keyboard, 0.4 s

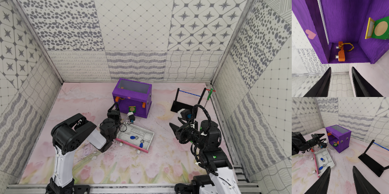R 144 646 372, -54 33 78, 82 0 57, 51. L -170 764 540, 3 3 100, -1 100 -3, 49. Camera 884, 0 78 63, 100 -1 0

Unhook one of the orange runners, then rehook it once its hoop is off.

L> f1 w25 i1
